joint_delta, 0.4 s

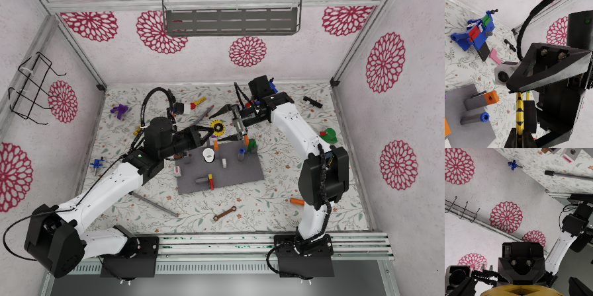R joints 19 113 98 -51 -69 85, 348 -12 253, -18 93 -33, -81 -33 -49, 73. L joints -33 81 54 6 22 -51, 333 12 262, 53 -79 -32, -28 -52 81, 6. Camera -42 -35 905, 44 1 -90, -1 -100 -2

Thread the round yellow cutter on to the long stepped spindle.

R500500500501504500460 L500500500499501500494
